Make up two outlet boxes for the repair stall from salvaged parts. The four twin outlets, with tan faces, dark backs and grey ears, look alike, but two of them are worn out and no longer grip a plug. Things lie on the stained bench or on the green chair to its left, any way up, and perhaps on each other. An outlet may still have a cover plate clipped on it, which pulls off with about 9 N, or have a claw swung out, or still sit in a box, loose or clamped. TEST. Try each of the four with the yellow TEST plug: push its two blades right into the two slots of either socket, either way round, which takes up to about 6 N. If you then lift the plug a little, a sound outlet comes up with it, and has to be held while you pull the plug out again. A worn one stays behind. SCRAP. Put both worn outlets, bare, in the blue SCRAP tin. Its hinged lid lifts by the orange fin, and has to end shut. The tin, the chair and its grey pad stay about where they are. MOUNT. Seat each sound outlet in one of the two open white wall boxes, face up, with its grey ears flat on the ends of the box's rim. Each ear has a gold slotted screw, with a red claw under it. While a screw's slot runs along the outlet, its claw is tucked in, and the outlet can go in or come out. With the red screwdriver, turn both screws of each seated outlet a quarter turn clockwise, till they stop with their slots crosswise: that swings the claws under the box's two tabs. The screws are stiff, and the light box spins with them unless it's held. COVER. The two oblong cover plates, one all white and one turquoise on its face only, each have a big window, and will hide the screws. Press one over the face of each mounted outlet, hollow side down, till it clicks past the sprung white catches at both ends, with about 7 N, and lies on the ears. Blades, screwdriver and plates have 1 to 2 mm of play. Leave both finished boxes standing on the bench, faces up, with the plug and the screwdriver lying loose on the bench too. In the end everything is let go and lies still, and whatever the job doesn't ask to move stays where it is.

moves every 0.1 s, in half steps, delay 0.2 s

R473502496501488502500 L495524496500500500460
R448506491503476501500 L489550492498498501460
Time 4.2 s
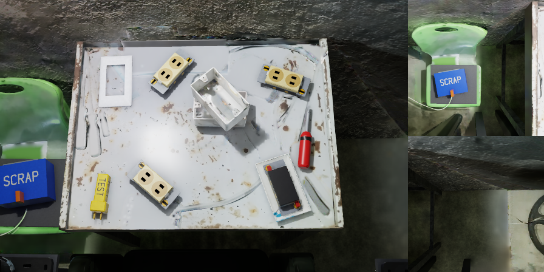C571 R609636319501587549600499499095 L390640323504590543600498497095

R402510481504458503500 L481590485498496501460
R371510472506442503500 L474608484503496501478
R350506467510434506500 L469622487506496503488
R346508467511430508500 L469624496511496503500
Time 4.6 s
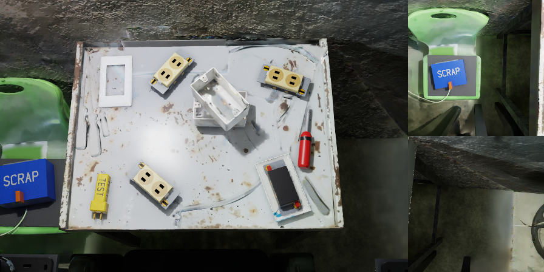C571 R597638317493587548598499517095 L388655319504593536600496499035

R343510471509430509500 L466624504513496504500
R344510473509430509500 L465624507513498504500
R345508474509432509500 L463624508513498504500
R345510474509432509500 L463624510514498506500
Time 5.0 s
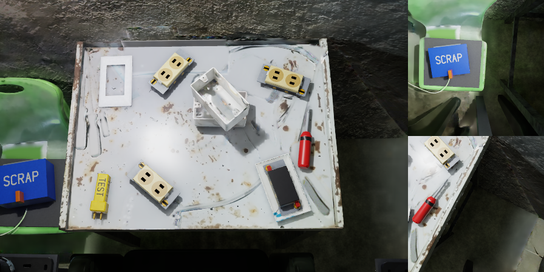C571 R571641311472586543584500554095 L384681313502595532600496503034

R359510480509440509500 L463626510514498506500
R375510484506446508500 L461632511513498504500
R404504489506458508500 L459634512513498504500
R426500491505466506500 L458634515514498506500
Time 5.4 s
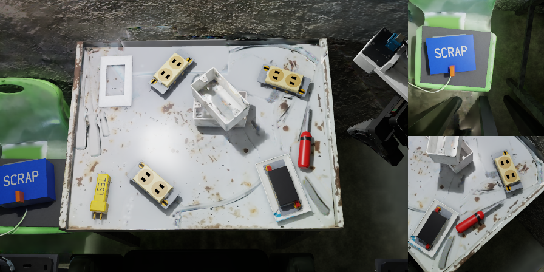C571 R549643306456584533561500580095 L380706308502596529600497506034

R454494494505480506500 L456630518515498508500
R473490496504488507500 L453630522519498510500
R486488498503492505500 L449626524520498512500
R490490498503494505500 L447624528521500514500
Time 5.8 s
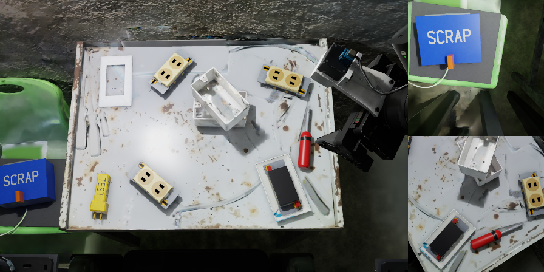C571 R540645306452583529551499586095 L376732302503597523599495510034

R492490497502494504500 L445620528521500514500
R492490497500496504500 L444622527521500514500
R494492497 L444610531521498514500
R495492498 L447598532521500514500
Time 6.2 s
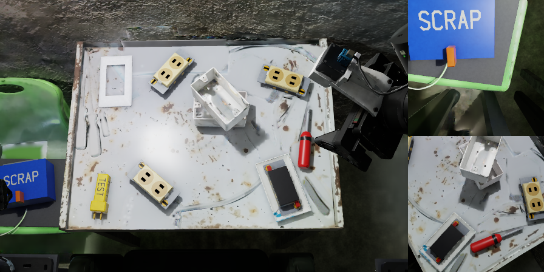C571 R540645305451582529549499587095 L373756297503598521599495512034

R496492500 L457570529518500513500
R498494501 L468552521514502509500
L480524517512502505500
L492510506507502501500
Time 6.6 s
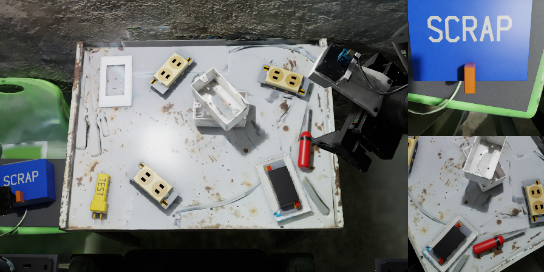C571 R539644305449581528549500587095 L366771300496596527599500513034

hold
L505504497
L509504495
L509506495
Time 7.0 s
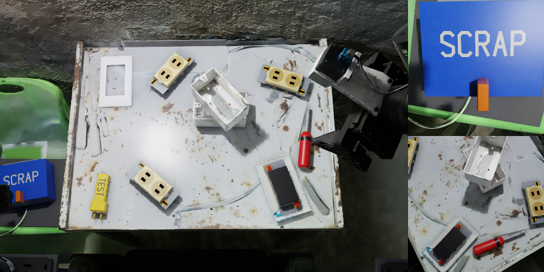C571 R539644305449581528548500587095 L364772302494595530599502512034

L508506494
L506504495
hold
hold
